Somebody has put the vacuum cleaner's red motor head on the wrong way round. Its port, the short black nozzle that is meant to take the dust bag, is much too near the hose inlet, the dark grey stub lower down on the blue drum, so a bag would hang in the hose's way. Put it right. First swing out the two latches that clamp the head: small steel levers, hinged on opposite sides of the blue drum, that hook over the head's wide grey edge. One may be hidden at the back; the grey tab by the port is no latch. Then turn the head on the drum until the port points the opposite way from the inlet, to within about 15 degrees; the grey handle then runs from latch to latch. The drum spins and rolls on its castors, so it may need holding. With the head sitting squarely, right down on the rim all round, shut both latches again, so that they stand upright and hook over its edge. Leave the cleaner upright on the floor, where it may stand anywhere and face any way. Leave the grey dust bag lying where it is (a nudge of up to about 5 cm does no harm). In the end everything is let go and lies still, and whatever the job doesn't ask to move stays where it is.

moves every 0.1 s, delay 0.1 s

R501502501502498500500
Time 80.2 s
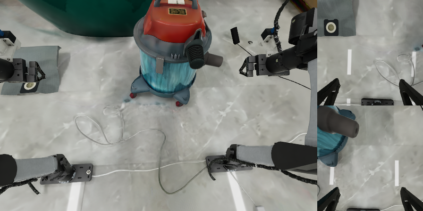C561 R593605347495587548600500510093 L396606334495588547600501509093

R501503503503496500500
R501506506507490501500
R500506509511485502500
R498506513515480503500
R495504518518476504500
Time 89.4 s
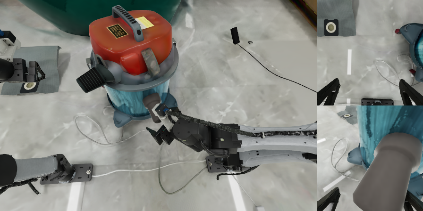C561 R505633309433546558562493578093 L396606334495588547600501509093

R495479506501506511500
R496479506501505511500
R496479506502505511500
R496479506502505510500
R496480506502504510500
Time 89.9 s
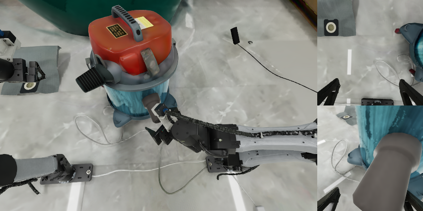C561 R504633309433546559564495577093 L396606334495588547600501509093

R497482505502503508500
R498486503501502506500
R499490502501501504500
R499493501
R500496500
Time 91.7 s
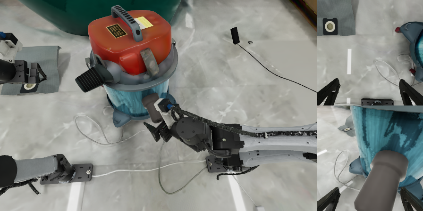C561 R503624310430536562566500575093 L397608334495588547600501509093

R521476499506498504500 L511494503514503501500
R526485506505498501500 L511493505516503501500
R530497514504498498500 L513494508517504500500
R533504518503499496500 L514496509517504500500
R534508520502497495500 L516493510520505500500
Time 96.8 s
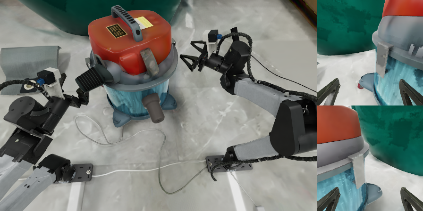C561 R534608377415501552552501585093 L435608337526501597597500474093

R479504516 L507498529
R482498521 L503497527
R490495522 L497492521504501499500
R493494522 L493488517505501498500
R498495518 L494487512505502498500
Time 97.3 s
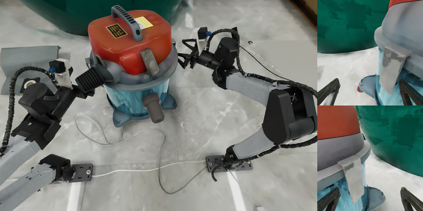C561 R526610382413502550550502587093 L436611348524505597597500476093

R500495513 L497489506503503499500
R507492510 L494487499503503500500
R513489510 L488484496502502500500
R519488511 L483485493
R524487512 L478483490
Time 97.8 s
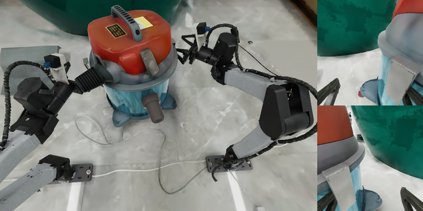C561 R526608386413502550550502587093 L433609351527504596596499473093

R527492513 L476487489
R528495514 L477495489
R526502512498502502500 L481505489
R524507511494502504500 L484512489
R522507504489502507500 L491514486497502500500
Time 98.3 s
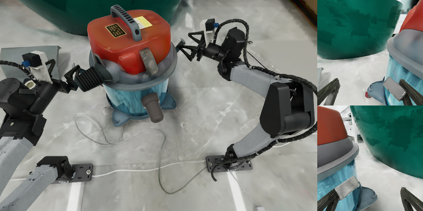C561 R533607389413502549549503587093 L424602347525499597597500475094

R520508497484502510500 L497516484496502500500
R522508487480502512500 L501511476497502500500
R523506478478501513500 L502510470496502500500
R519500468479499513500 L507516473494505500500
R511495462482495513500 L511522481492509500500
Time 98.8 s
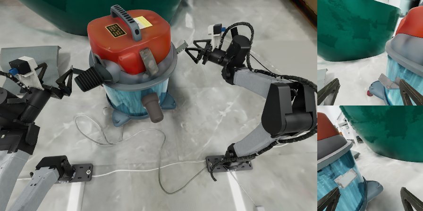C561 R541613387414503552550529581093 L422599339525494597597502475094

R504495455483493512500 L516527485491512500500
R501498451482492512500 L517527485491514500500
R502498460485494509500 L516523485493513500500
R500495460486495509500 L516520484493513500500
R498496459485495509500 L517521483493514500500
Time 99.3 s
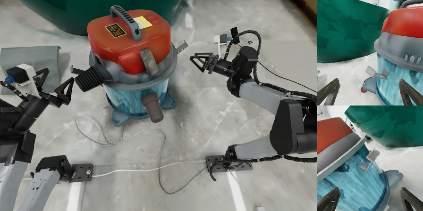C561 R542613372411502545539553575093 L426599332536495593593502464094

R497499460485495508500 L516520483493513500500
R495498459485495508500 L516518482494514500500
R490499457483495508500 L516517482493515500500
R489502459483495507500 L515516483494514500500
R488503459482496507500 L516513482494514500500
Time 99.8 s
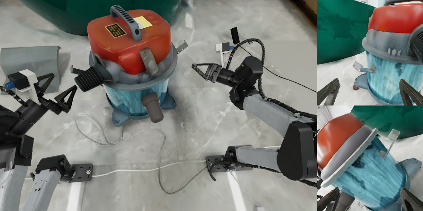C561 R540612357408500540529569567093 L431601327548498588588501452094

R487505460480497507500 L518509480494515501500
R488508463480498506500 L516507481495514501500
R488508465480500506500 L515502481495514502500
R488510467478502506500 L515502482495515502500
R488512470479503505500 L514502484495513502500
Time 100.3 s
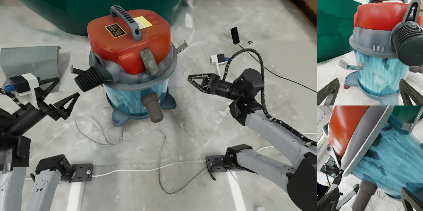C561 R533611340405499533518582554093 L435600321560501580580501440094

R488514472479506506500 L515502486494514502500
R487516473478509506500 L515502486492515503500
R492516483482509504500 L511503489493512502500
R495515489484511503500 L510503490493512503500
R495517494485514503500 L510504490492511503500
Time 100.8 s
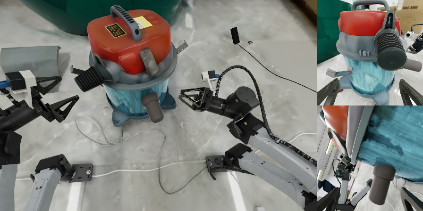C561 R526613324405498531510593536093 L439596317571505570570502429094

R492521489484514503500 L510499491492512503500
R493519489486515503500 L510499491492512503500
R496517495488517503500 L510501491492512503500
R497517499489518503500 L510502490492512503500
R497517500490518503500 L510502490493512503500
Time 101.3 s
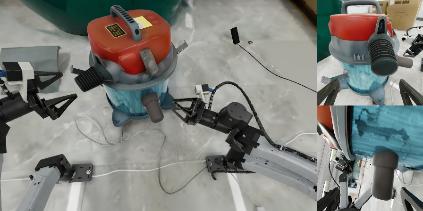C561 R519618315408501538509598520093 L441591317577512563563503422094

R498513500491519505500 L510502489493512502500
R497511500492519506500 L510503489493512502500
R498510501493519506500 L510503489493511501500
R502505506495517506500 L509504489494509500500
R504501507497516506500 L508506489495508499500
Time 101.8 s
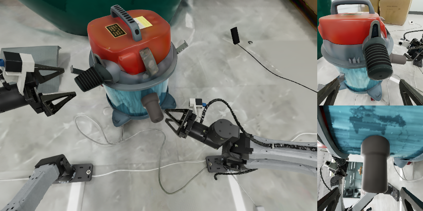C561 R513625308413504548509599507093 L443588317582519554555503416094

R505500507497514506500 L507505489496507499500
R503500503498512506500 L506504490496507498500
R503502503498510505500 L506503491496507498500
R504502503498509504500 L506503491496507497500
R504501503498508504500 L506503491496506497500
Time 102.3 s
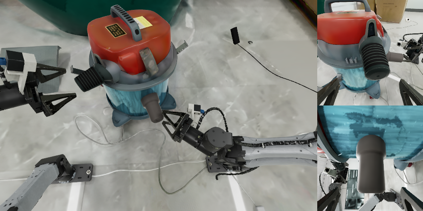C561 R511626308418503557505600502093 L444588316584522551551503414094

R503502501498508503500 L506503491496506497500
R502503501499507502500 L507502491497506497500
R503502502499506502500 L506502491497506497500
R505499505500505502500 L505502491497505497500
R506498505500504502500 L505502492497505497500
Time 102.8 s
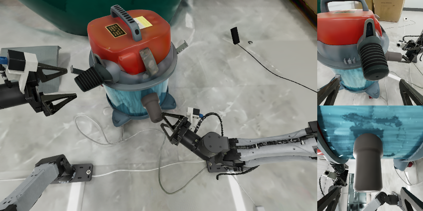C561 R510628307421502562503600500093 L445588316585522548549503413094

R505499504501503501500 L505502492497504496500
R505500503 L504502493497503497500
R504501502 L503502495497502498500
R504503502 L502503497498501498500
R503503501 L501502498
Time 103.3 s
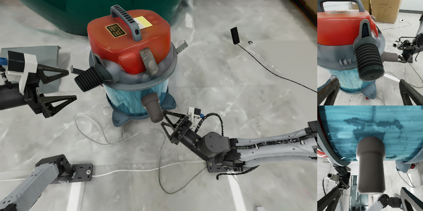C561 R511627307423501564501600500093 L446588314587521545546500411094

R502501500 L500502500
L499501502
hold
hold
hold
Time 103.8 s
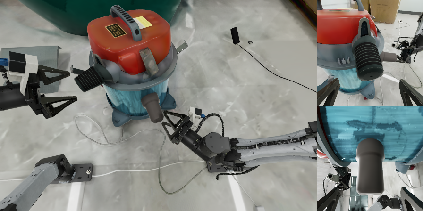C561 R512627308423501564501600500093 L446589314587521544545498411094

hold
hold
hold
R492501506 L507501504
R484501512 L515501507
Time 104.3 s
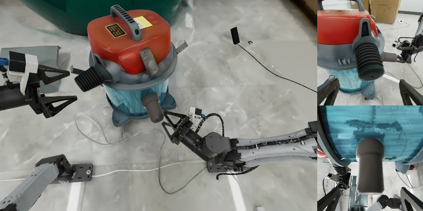C561 R512627308423501564501600500093 L446589314587520544545498411094

R475500518 L522501513
R468492521 L522497520501496502500
R471484516500498506500 L519496526501493502500
R476484512500498506500 L517496529501492501500
R484485505500497506467 L506498530501491501500
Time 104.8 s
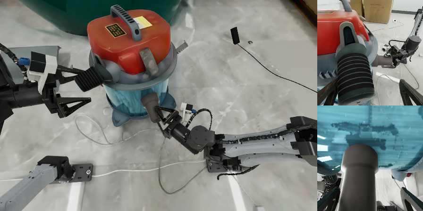C561 R504631315425505566507600500093 L457589315590521538539498408094

R490487503500498505467 L496499528501492501500
R493493502500498503467 L490498524502493501500
R495501501499498500483 L489497519502494501500
R495501501499498499485 L488495514503496501500
R495501501499499499485 L486494512504498501500
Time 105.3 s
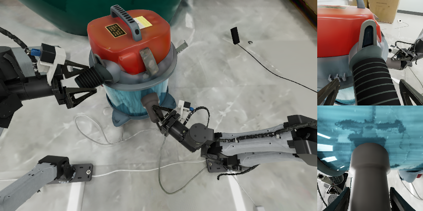C561 R502627315425501566501600500061 L456591323588523542544494410094

R495501501499499499485 L478491515505499501500
R496501501 L473492519504501501500
R497501500 L470493525504501501500
R498501499 L470495529503502501500
R499501498 L470496531504501502500
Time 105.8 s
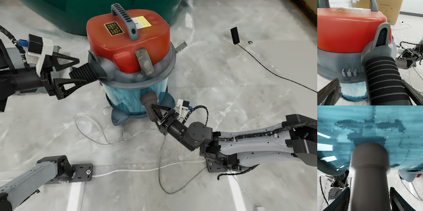C561 R501627316424501565501600500061 L447590330588521543545494411094

L471496536504500503500
R500501498 L471498539505498504500
R500501497 L472498541505498504500
R500501497 L478499531504498504500
R500501496 L481500534503498503500
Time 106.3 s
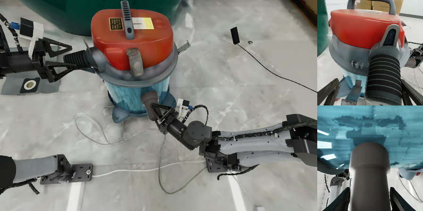C561 R501627317425502566502600500061 L438589344589519541542494410094

R500501496 L483501537503498503500
R500501496 L483501545503498502500
R500501496 L485502550503498501500
R500501496 L487502552504498501500
R500501497 L489502546504497501500
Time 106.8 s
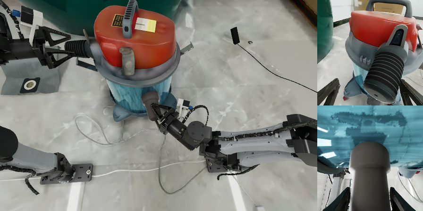C561 R501627317426502567502600499061 L433589357590517540541494409094

R500501498 L493503545504497501500
R500502498 L496503546504497501500
R499501499 L498503548504496501500
R499501499 L500503548503496501500
L502502545503496501500
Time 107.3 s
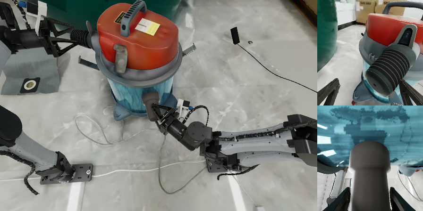C561 R501627317425502566502600499061 L432590371591513539540495408094

L504502545503496500500
L506503545503495500500
L508502546503495500500
L513501550503495499500
L517502553503495499500
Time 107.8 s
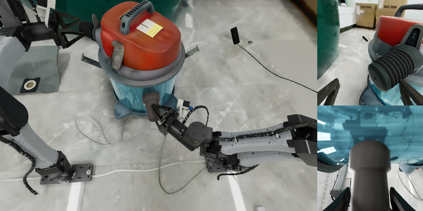C561 R501627316425502566501600499061 L435591383592509538538496408094

L520502552503494499500
L520502548502494499500
L517502543502493499500
L515502537501493499500
L513501531501493500500
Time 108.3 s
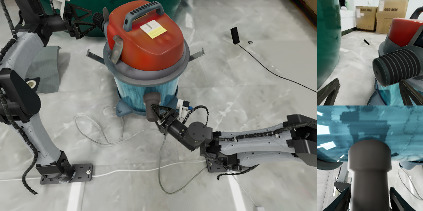C561 R501627316424501565501600499060 L443591397593505536537497407094

L511501527501494500500
L510501523501495500500
L509501520501495500500
L508501518501495501500
L508502517501496501500
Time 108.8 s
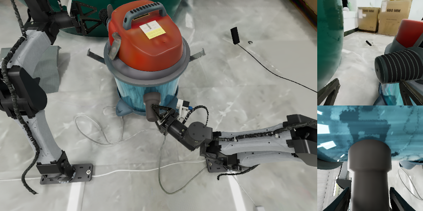C561 R501627316424501565501600499060 L446591403592505538538496408094

L508502517501496501500
L508504517500496500500
L507505515499496500500
L505505513499496500500
L503504511500496501500
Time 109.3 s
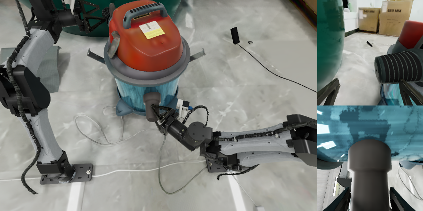C561 R501627316424501565501600499060 L449591405592504539539497408094

L502503511500496501500
L502503510501496501500
L502504510500497501500
L501505509
L500504507
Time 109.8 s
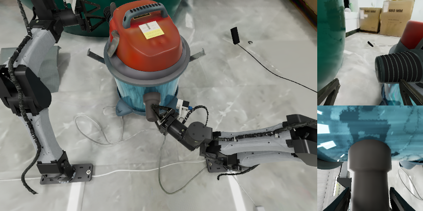C561 R501627316424501565501600499060 L450591406592504540540497408094

L499504504
L499502501
hold
hold
hold
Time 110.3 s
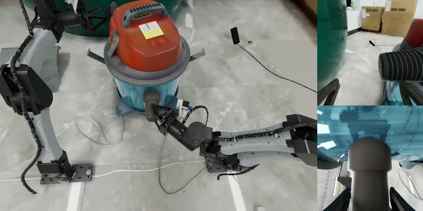C561 R501627316424501565501600499060 L449592408591505542542497409094

hold
R501500500501499500490 L503499502501499500500
L507499506500497500500
R500500500501498500490 L515499512500495500500
R500501499500496500490 L523498518500493499500
R500501498500495500490 L529499520500491499500
R500501497500494500490 L531499519500491499500
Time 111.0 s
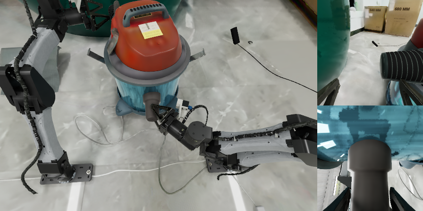C561 R501627317424501565501600499060 L452592412588506547547498412094

R500501497500495500490 L530499517500492499500
R501501496500496500490 L523498512500494499500
R501501496500496500490 L519498508500495499500
R501501495500496500490 L516498506500496499500
R501501496500496500490 L514497506500496499500
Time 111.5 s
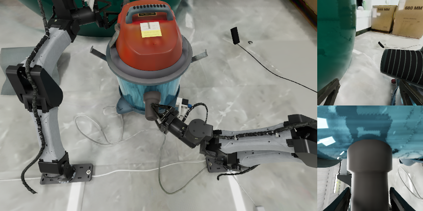C561 R501627317422501562501600499060 L461593417583507555555498417094

R500501496500497500490 L513497505500497499500
R500501497 L512498505500497499500
R499501498 L508498504
R499501498500498500490 L509499503
L509499503499498498500
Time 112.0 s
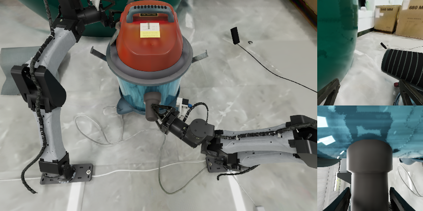C561 R501627316420501560501600499060 L465592419581506558558499419094

L509499503
L507499502
L505499501
L503499501
L502499501
